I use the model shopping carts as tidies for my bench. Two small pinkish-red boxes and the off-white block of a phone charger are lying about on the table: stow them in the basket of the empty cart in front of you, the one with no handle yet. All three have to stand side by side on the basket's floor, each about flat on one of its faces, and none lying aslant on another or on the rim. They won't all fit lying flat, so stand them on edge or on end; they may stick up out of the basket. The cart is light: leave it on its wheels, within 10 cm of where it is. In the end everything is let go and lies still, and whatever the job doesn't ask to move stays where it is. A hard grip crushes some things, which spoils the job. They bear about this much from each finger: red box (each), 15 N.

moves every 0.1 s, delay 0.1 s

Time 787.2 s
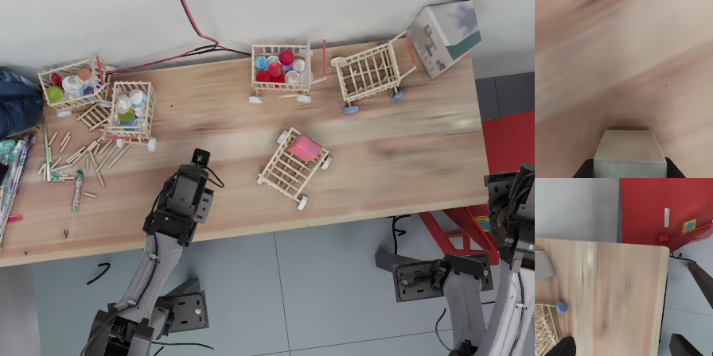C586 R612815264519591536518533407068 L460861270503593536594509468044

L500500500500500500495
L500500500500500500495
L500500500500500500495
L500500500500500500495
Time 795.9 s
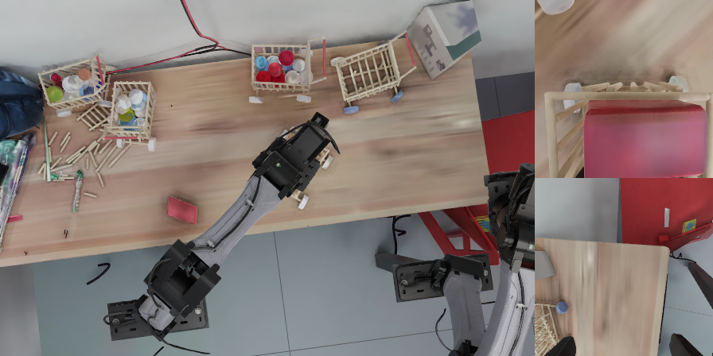C586 R612815264519591536518533407068 L516850283519596519582495444043

L502498502
L501498502500500500514
L501498501500500500508
L501498501
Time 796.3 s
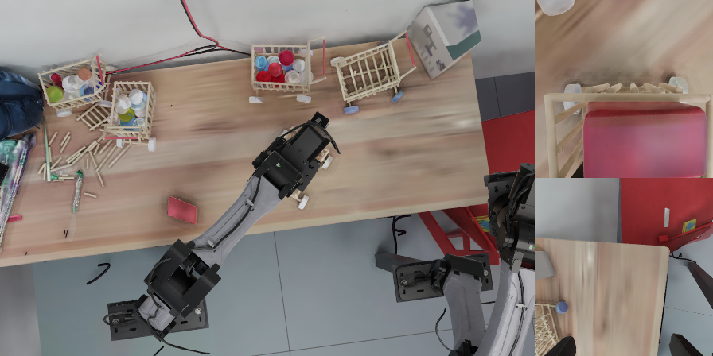C586 R612815264519591536518533407068 L517850284519596519582495444054

L501498501
L501498501
L501498501
L501498501
L499494499
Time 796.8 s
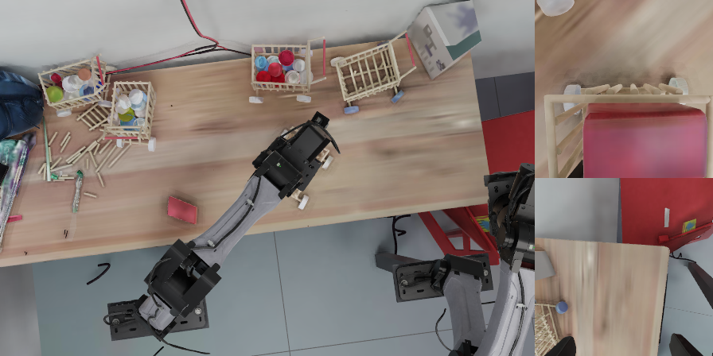C586 R612815264519591536518533407068 L517850284519596519582495444052

L496492496499500501500
L494488494
L493483493497500502500
L492474493497501503508
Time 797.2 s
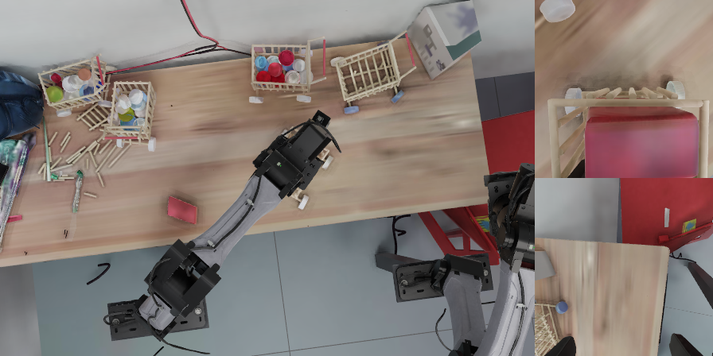C586 R612815264519591536518533407068 L517848284519596519582495444052

L491468494497502503508
L485469490497507506505
L477473486497512509500
L467481481496517513500
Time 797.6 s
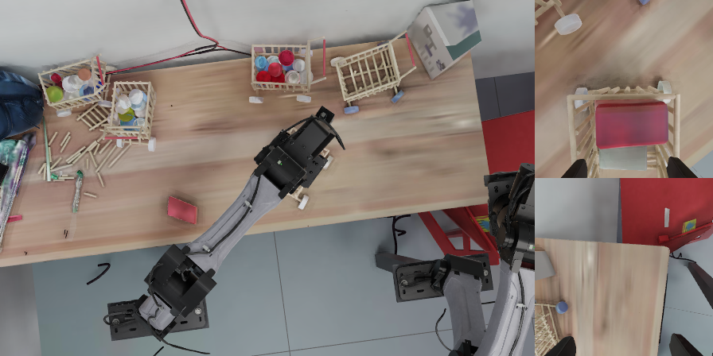C586 R612815264519591536518533407068 L517839284519596519580496440059

L459484479496520515500
L455484479496522515500
L454481479497523515500
L454479477497524514500
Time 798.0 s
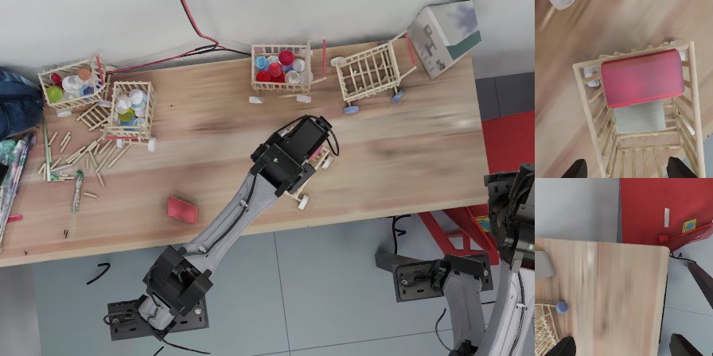C586 R612815265519591536518533407068 L508838281508599513567504426059

L454481475497525515500
L452485473495524516500
L450488472494524517500
L450490472494524517500
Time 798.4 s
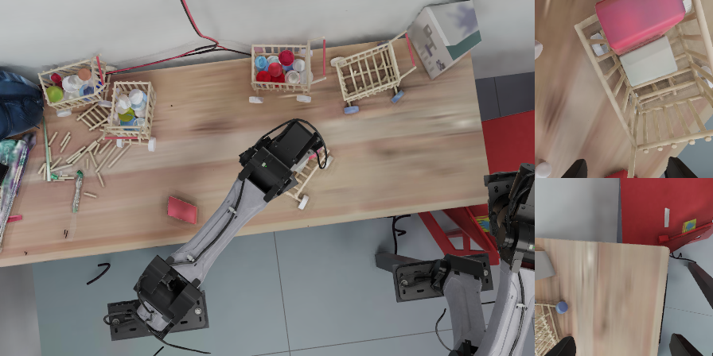C586 R612815265519591536518533407068 L499834278498599512548511413059

L450490472494524517500
L451489473495524517500
L453488475495524516500
L454494477496524516500
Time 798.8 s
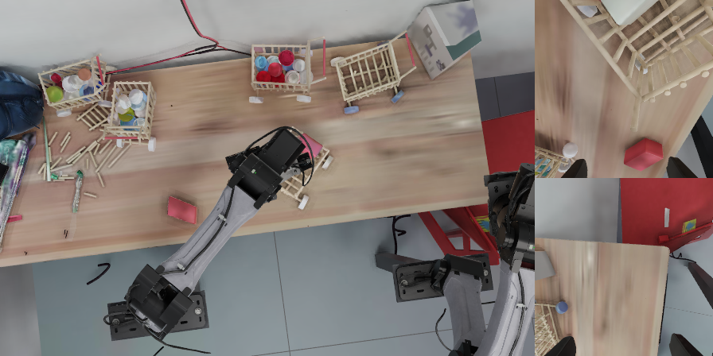C586 R612815265519591536518533407068 L489833273487598511525515404059

L454500477496523516500
L454512478496523517500
L457520481497523516500
L460526485498523515500
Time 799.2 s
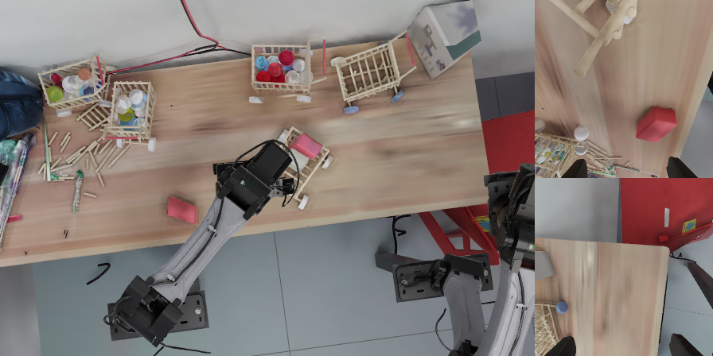C586 R612815265519591536518533407068 L478837267473596511501512401059

L463527488499523514500
L473517493501517509500
L475514494501516508500
L477513495501514507500
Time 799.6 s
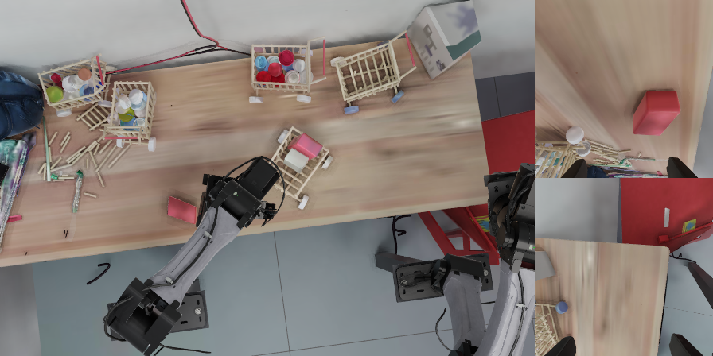C586 R612815265519591536518533407068 L470845264464592515482508402059

L475515491500513508500
L479511492499510507500
L482508493499508505500
L484505492499506504500
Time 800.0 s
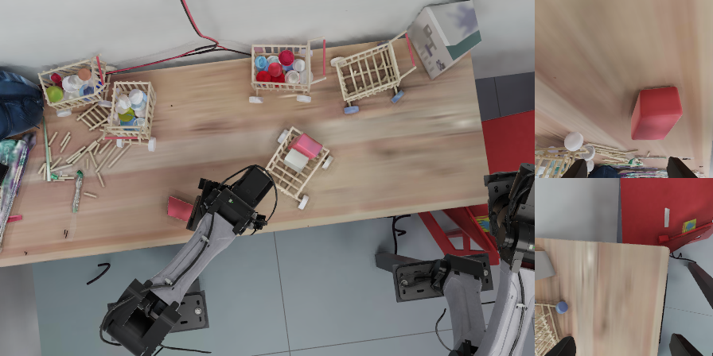C586 R612815265519591536518533407068 L466851262460590517471505405059

L483505490498505504500
L484504489498504504500
L484503489498504504500
L484503489498503504500
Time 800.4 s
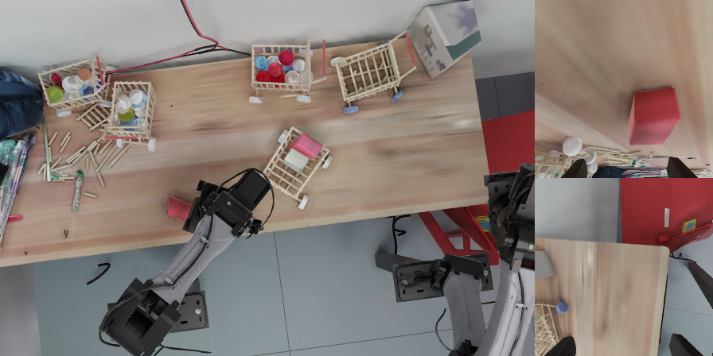C586 R612815265519591536518533407068 L464853261458589518467503406059

L484503489498503504500
L485502489498503503500
L487500490498502503500
L488498491498502502500
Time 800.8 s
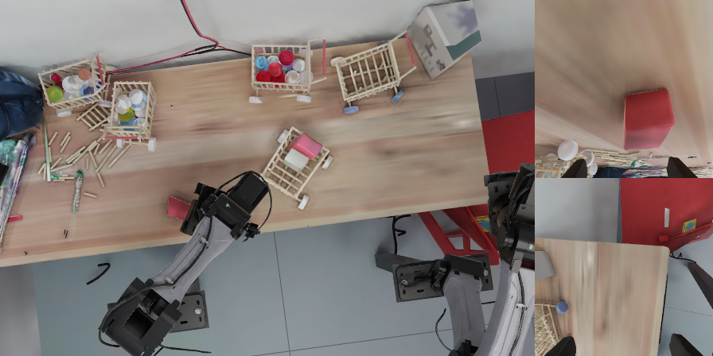C586 R612815265519591536518533407068 L462855260457588517465501406059

L489498493
L489498492
L489498492
L489497492
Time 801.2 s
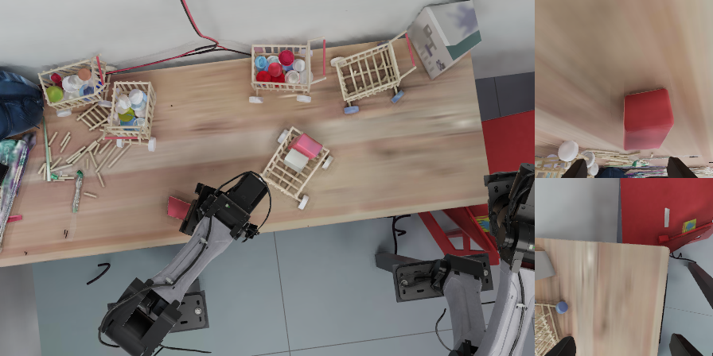C586 R612815265519591536518533407068 L462855260457588517464501407059

L491497493
L494498495
L495500495
L496500495
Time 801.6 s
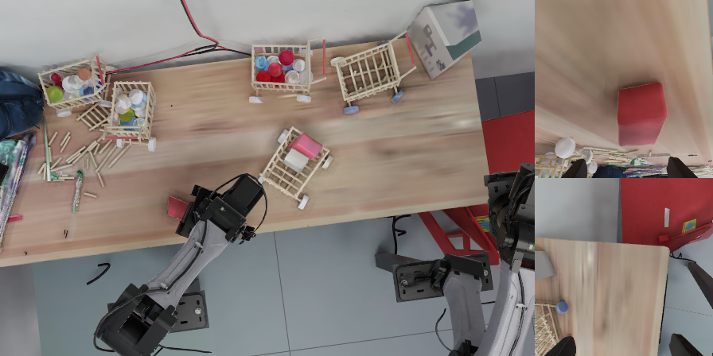C586 R612815265519591536518533407068 L460854259457588518463501407059

L497500496
L498499497
L498499497
L498499498
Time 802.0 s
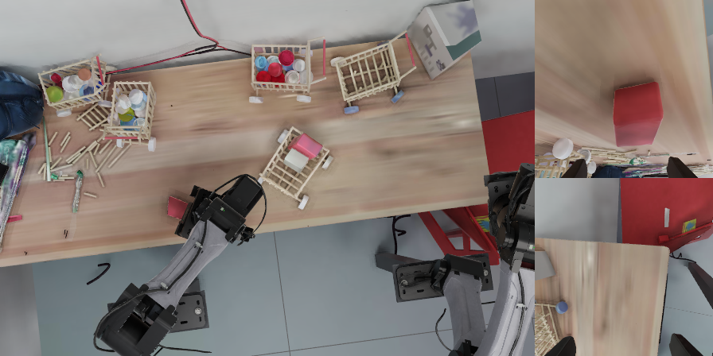C586 R612815265519591536518533407068 L460854259456588517463500407059

hold
hold
hold
hold
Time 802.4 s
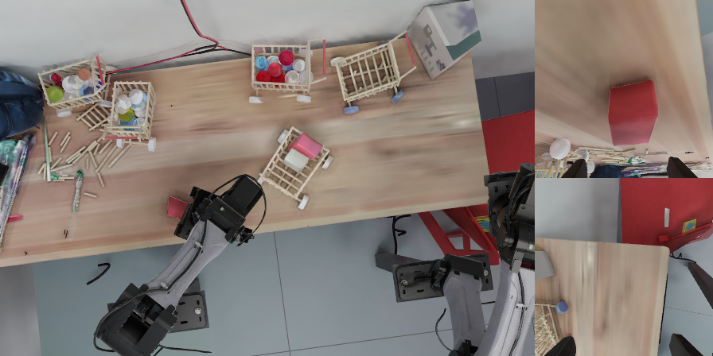C586 R612815265519591536518533407068 L459854258455588517463499407059

hold
L499508503502501499500
L497516506504502498500
L498516507504502498500
L502517511505502497495
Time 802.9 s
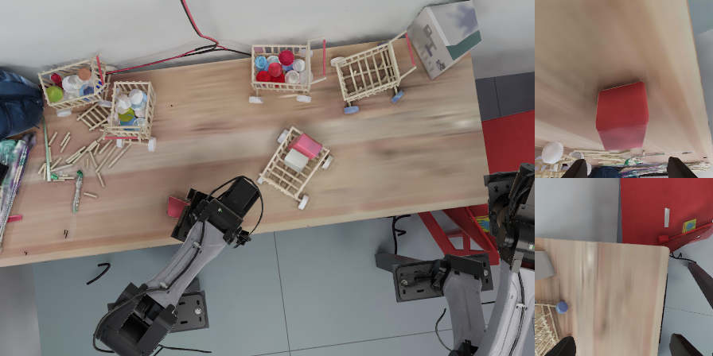C586 R612815265519591536518533407068 L456857256454587515463496407059

L505515513506502496495
L503517511505502496495
L503517510504501497495
L504514511504501497495
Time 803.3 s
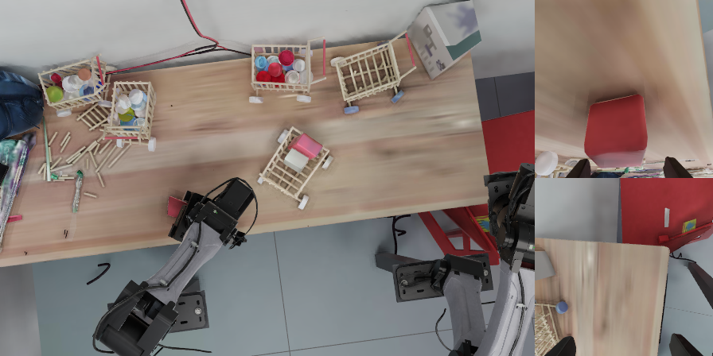C586 R612815265519591536518533407068 L455861257455588517462498407052

L504513510503501498500
L503514507
L501515505500500499500
L501515504
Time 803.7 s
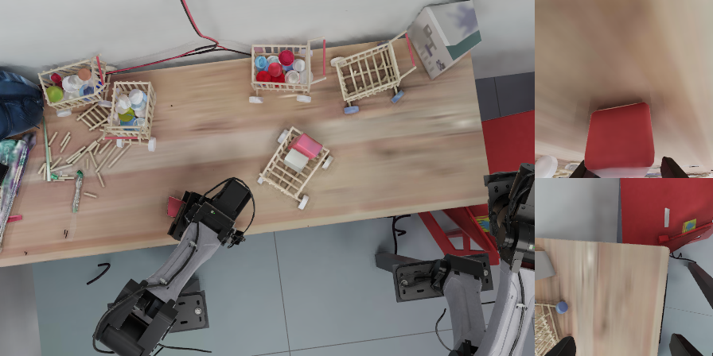C586 R612815265519591536518533407068 L455862257455588518462499407050

L502513505
L504511505
L505510505501501499495
L505509505501501499495
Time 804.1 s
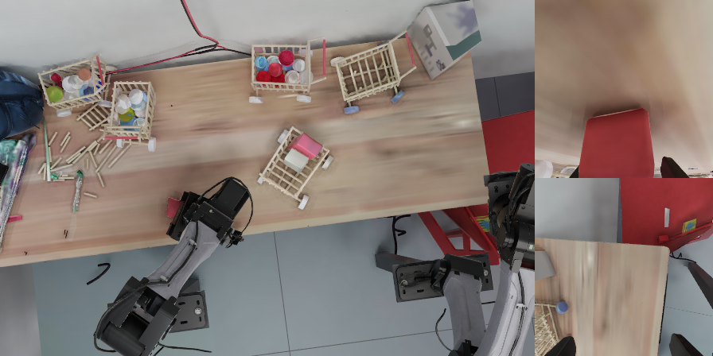C586 R612815265519591536518533407068 L454863257455588517462499407048

L505509505501501499495
L504507504501500499495
L504504503501500499495
L503502502501500499495
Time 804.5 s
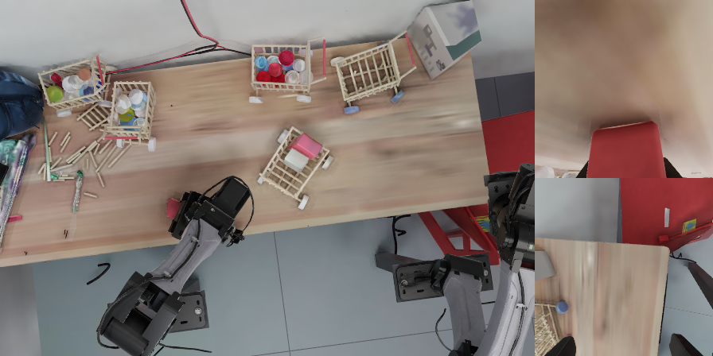C586 R612815265519591536518533407068 L455865258455588517462499407041

L502501501500500500495
L501501500500500500495
L501500499500500500495
L500500500500500500495
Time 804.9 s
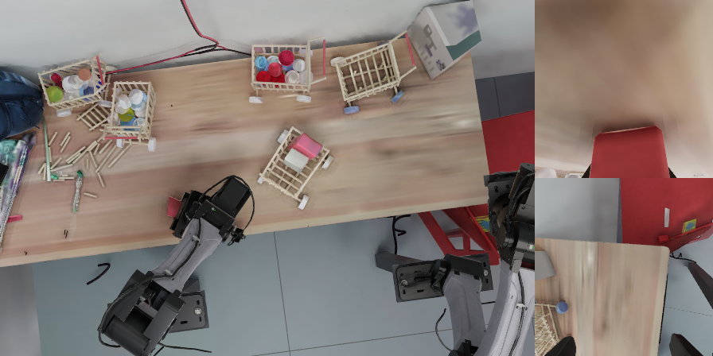C586 R612815265519591536518533407068 L455866259456588518462500407034

hold
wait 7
L503493499501499493500
L506487499502498486500
L508481500502497479500
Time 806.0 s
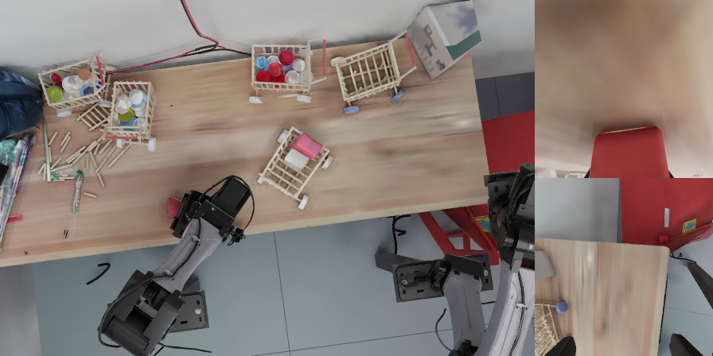C586 R612815265519591536518533407068 L455865258458589518463501407033

L509477501503496474500
L510481502502497473500
L512485502502498472500
L513488502501498472500
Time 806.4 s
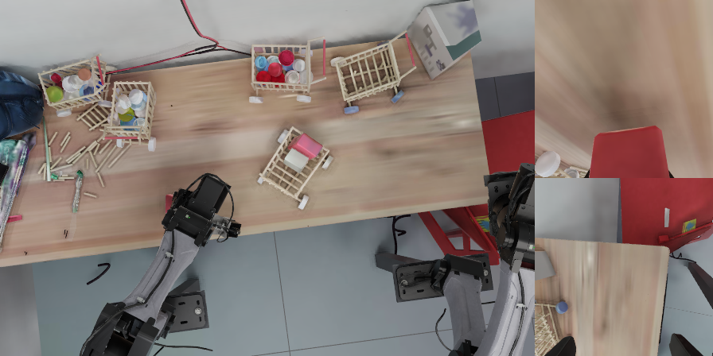C586 R612815265519591536518533407068 L455859260478596520472514405033

L514488504503498471500
L516489506504499471500
L516489506505499470500
L517489507506499470500
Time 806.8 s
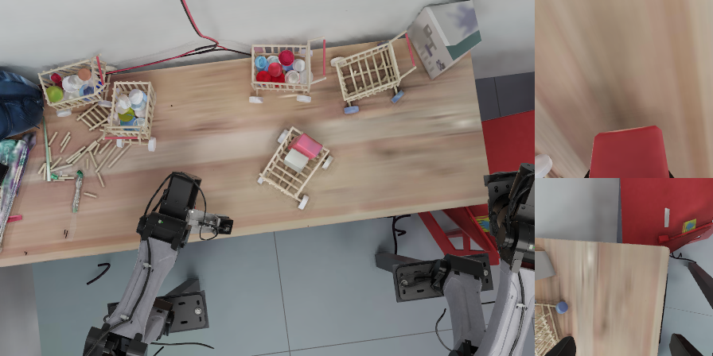C586 R612815265519591536518533407068 L455857260500598519482519403033

L517489508507499469500
L518488509507499469500
L518487510508499469500
L518485511509499469500
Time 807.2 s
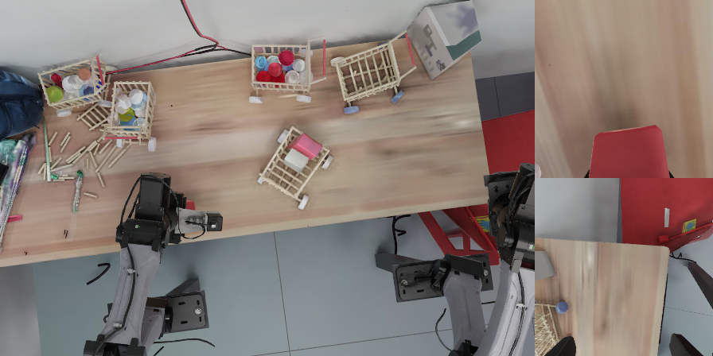C586 R612815265519591536518533407068 L456858260523595521495522403033

L517484511510499469500
L517481512511498469500
L516480513511498469500
L516479512512498469500
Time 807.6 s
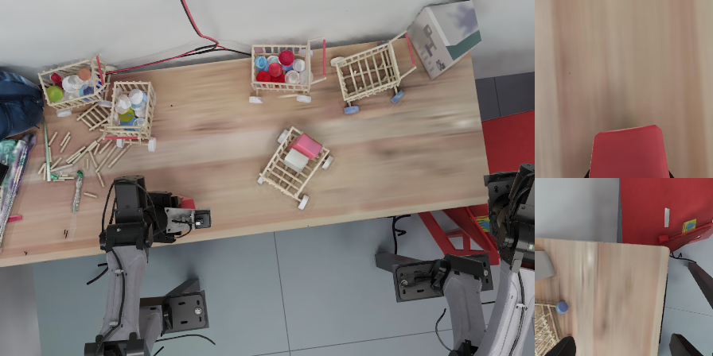C586 R612815265519591536518533407068 L457857261544586526509525404033

L514480512512498469500
L514482511511498469500
L513483512511498469500
L511483512512498470500
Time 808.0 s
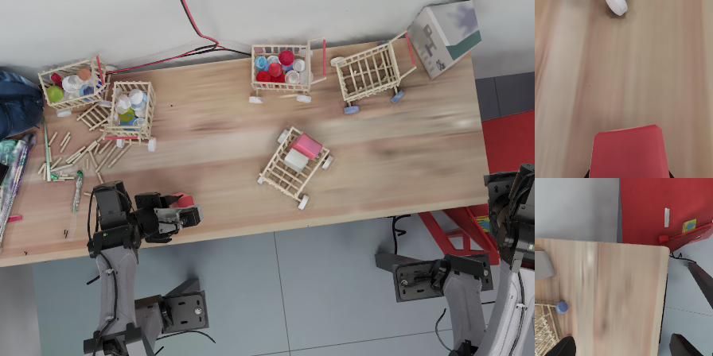C586 R612815265519591536518533407068 L458856262562571534523525406033

L510483513512497470500
L508487512511497473500
L507491511511498476500
L505496509509498482500
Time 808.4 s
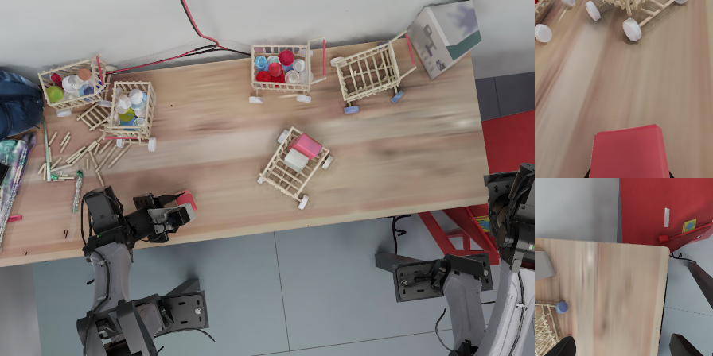C586 R612815265519591536518533407068 L460858263574555540533522408033

L504499508508499487500
L503498508508500491500
L502498508507500492500
L501497507507500493500
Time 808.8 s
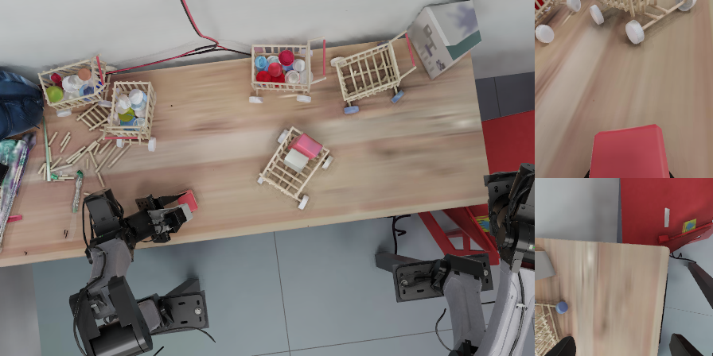C586 R612815265519591536518533407068 L460862264577549542536522409033

L501499505505500494500
L502500502503500495500
L502501500501500495500
L502500499500500496500
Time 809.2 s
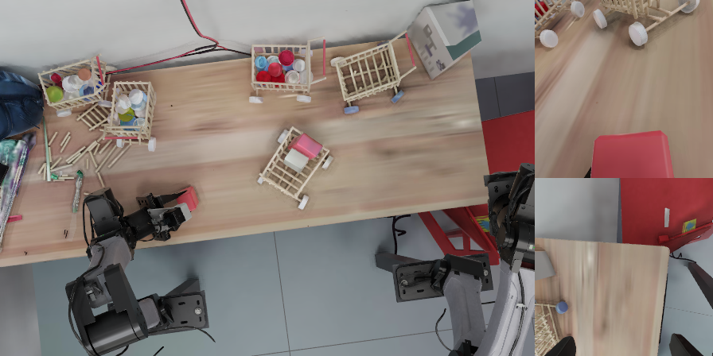C586 R612815265519591536518533407068 L461863265578545543536524410033

L501499499500499496500
L501499499499499497530
L501499499499499497530
L501497500500499497517
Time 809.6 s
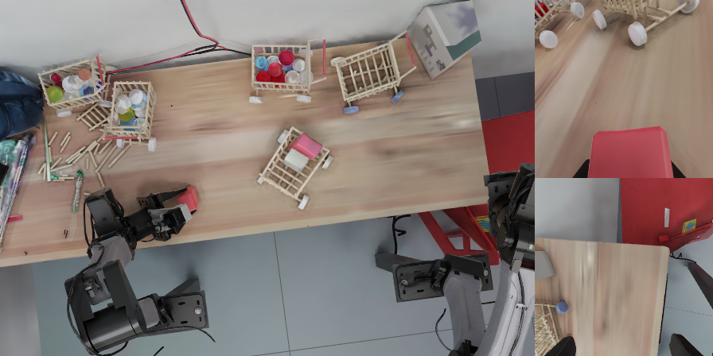C586 R612815265519591536518533407068 L461864264578545543536523410062

L501496500500500497500
L501495500501500497500
L501495501
L499495501499498504500
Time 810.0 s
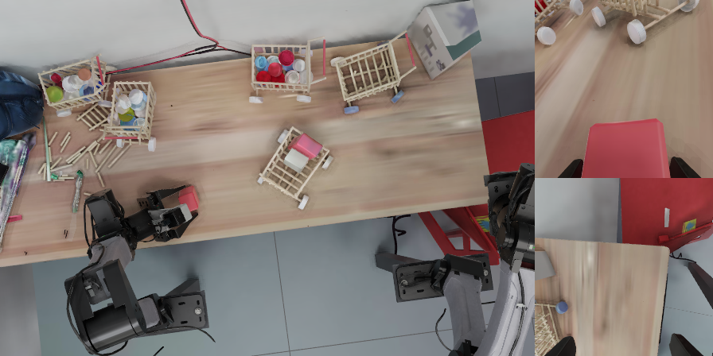C586 R612815265519591536518533407068 L461864264578545543537522410062

L497496500495495511500
L496496499493494518500
L497499496490493522500
L497504492486492522500
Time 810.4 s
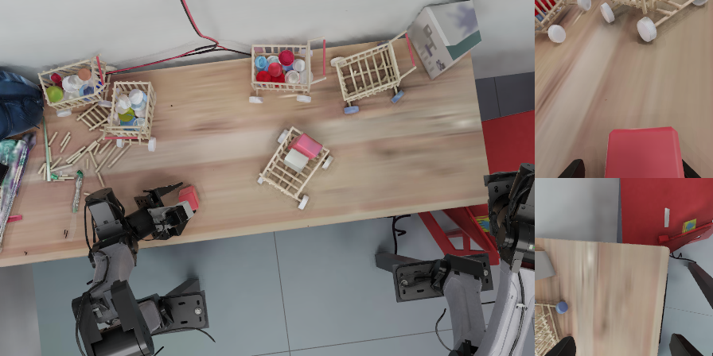C586 R612815265519591536518533407068 L460860266570554547537528412062

L495507490484490523500
L492508491483489523500
L490505493484489524500
L488502497485489525500
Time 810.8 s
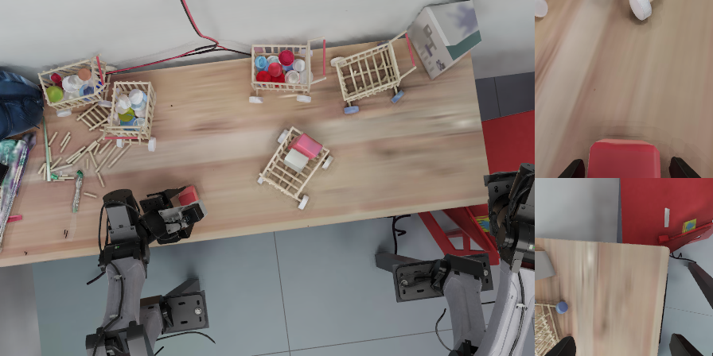C586 R612815265519591536518533407068 L461862263555572542538523410062

L487499499487490526500
L487496500489490527500
L487494500490490527500
L491490504494492523495
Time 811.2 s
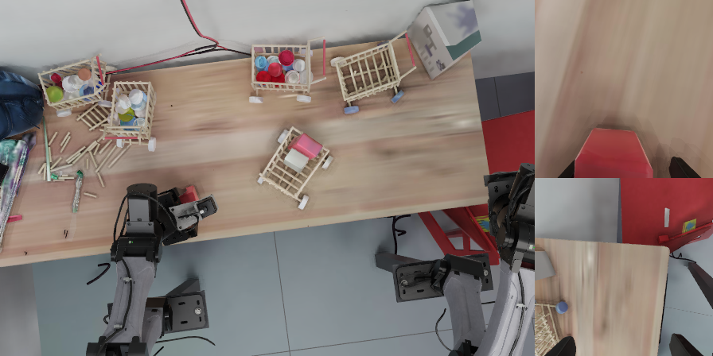C586 R612815265519591536518533407068 L461863261535587533537520409062

L494487507497494520495
L493490506499495514495
L492493504499496510495
L491495503500496508495
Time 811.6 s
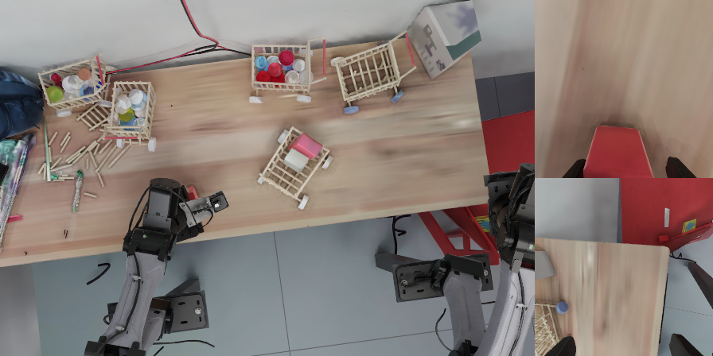C586 R612815265519591536518533407068 L460861262524592532538521410055

L494494504500498506495
L496493506501499505500
L497492506502500505500
L497493505502500504500
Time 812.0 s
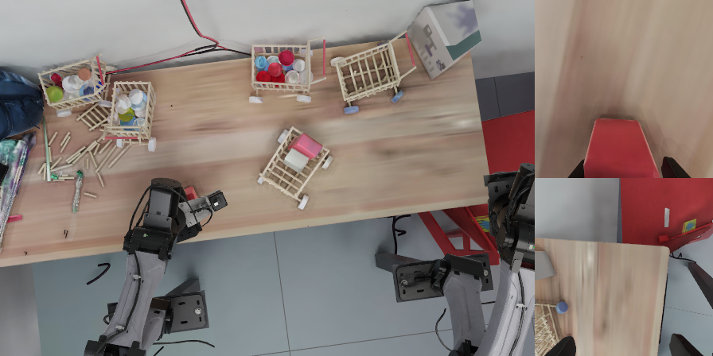C586 R612815265519591536518533407068 L459860262520593531539522410051

L498496503
L498497502
hold
hold
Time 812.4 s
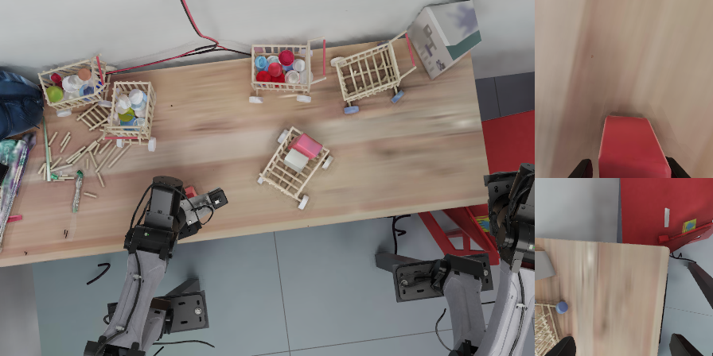C586 R612815265519591536518533407069 L459859263517593532539523411051

hold
L501498501
L501499501
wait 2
L503498500502499500500
L506497500503497501500
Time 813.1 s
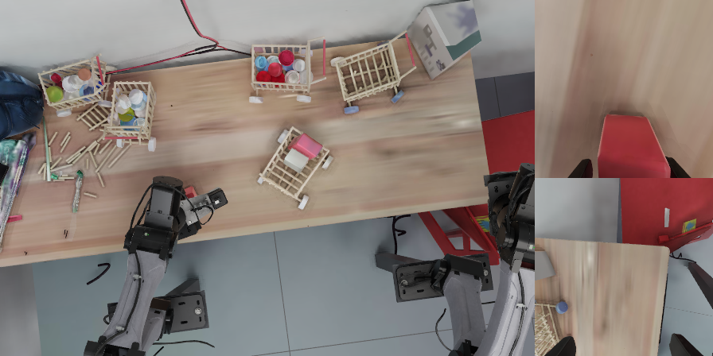C586 R612815265519591536518533407069 L459859263517593532538523411051

L505498500503497501500
L501500500502496501500
L497503501501496501495
L497503500500497501495
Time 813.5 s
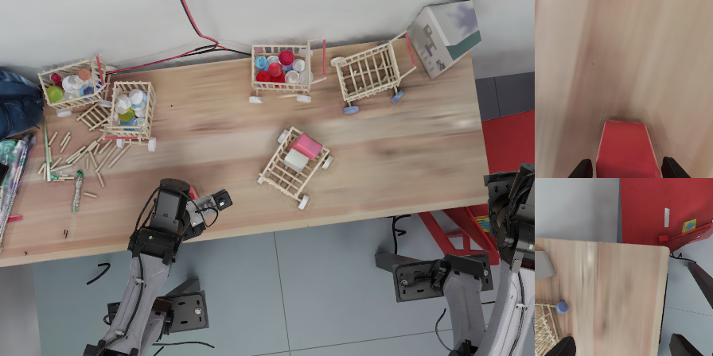C586 R612815265519591536518533407069 L461858263516593534539526412049

L498503500500498500495
L498503500500498500495
L499503500500499500495
L499503500500499500495
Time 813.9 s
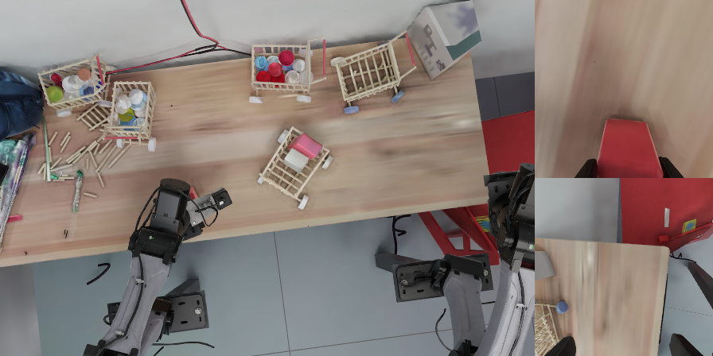C586 R612815265519591536518533407069 L460858263516593534540526412042

L499503500500500500495
L499503500500500500495
L499503500500500500495
L499502500500500500495
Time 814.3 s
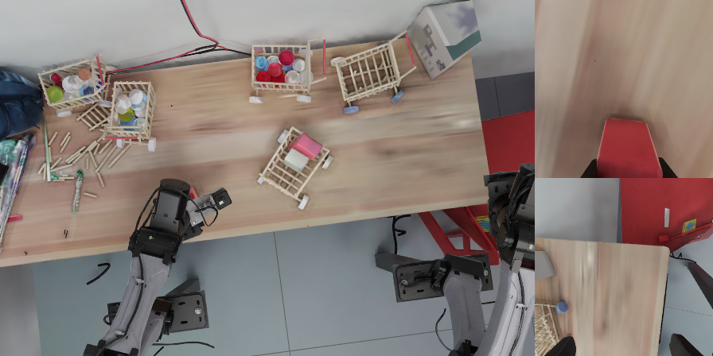C586 R612815265519591536518533407069 L460858263516593534541526412036

L500502500500500500495
L500501500500500500495
hold
hold
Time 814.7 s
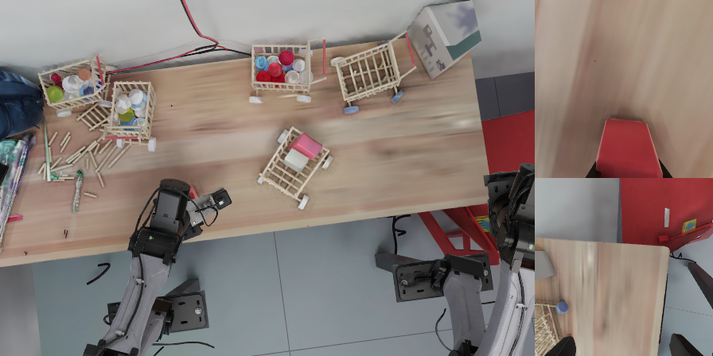C586 R612815265519591536518533407069 L460858263516592535541526412032

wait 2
L499493495498500501500
L498485491497500501500
L498470492496499501500
L499455495495498501500
L507443507496494501500
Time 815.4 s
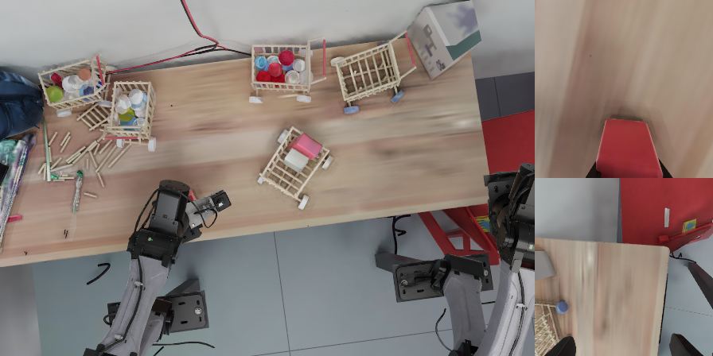C586 R612815265519591536518533407069 L460853262515593533541524412032

L513440511495491501500
L521443513491489500500
L523449514488487500500
L527452514487484500500
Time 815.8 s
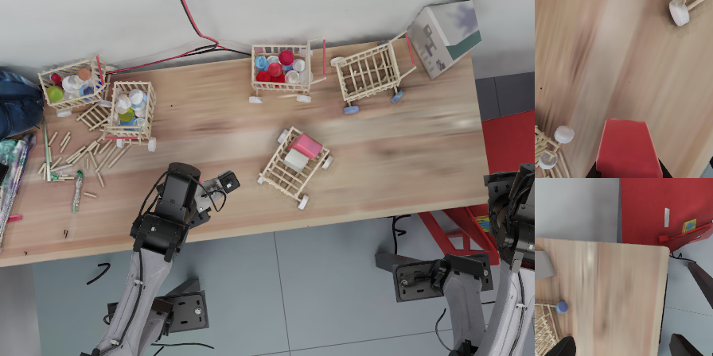C586 R612815265519591536518533407069 L468834272515593534547523415032

L530454513487482500500
L530463507487482500500
L528473503487482500500
L526480499487482501500
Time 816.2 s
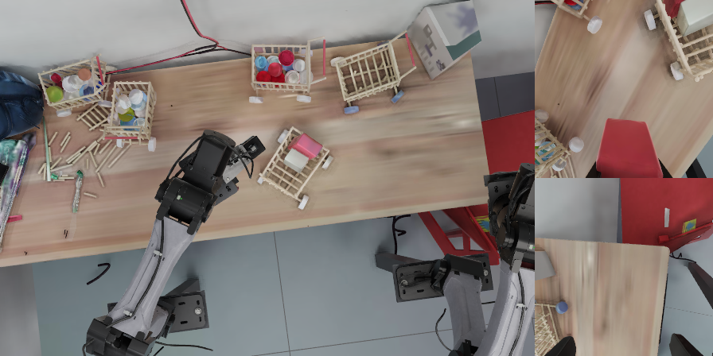C586 R612815265519591536518533407069 L481820280515594530559516421032

L515487495489487502500
L518492495491487501500
L522495496492486500500
L534495500493486498500
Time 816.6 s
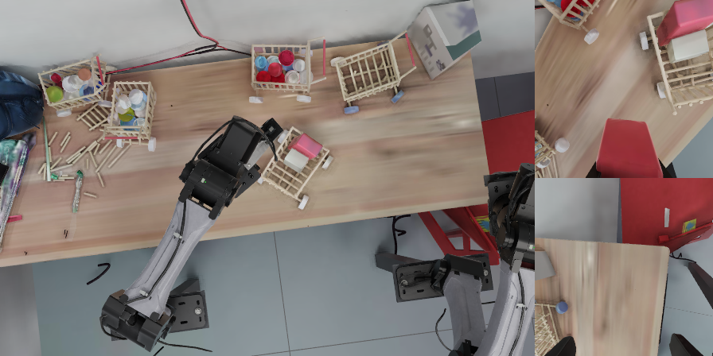C586 R612815265519591536518533407069 L489817281513596524569509428032

L528496500494488499500
L525503496493488499500
L523507492493488500500
L524510490493489500500
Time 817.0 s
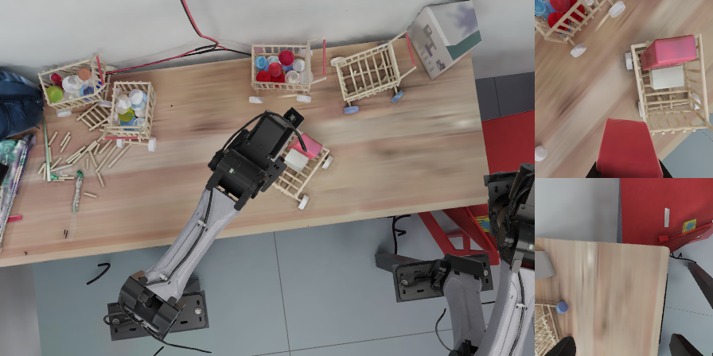C586 R612815265519591536518533407069 L500819283514597522576504435032

L523509491494490500500
L513504494495492500500
L510502495496493500500
L509502495497495501500
